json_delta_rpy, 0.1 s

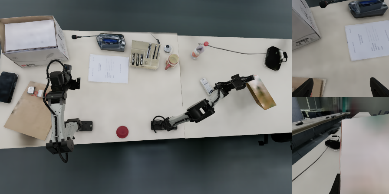R 303 -826 269, 34 -94 -10, -94 -34 -2, 5. L 296 312 225, 63 -10 -77, -17 -99 0, 94. Camera 9 8 1331, 15 -14 -98, -1 -99 14

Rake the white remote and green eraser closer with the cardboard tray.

{"right": {"position": {"x": -2.4, "y": -9.9, "z": -3.1}, "grip": 0.00}}
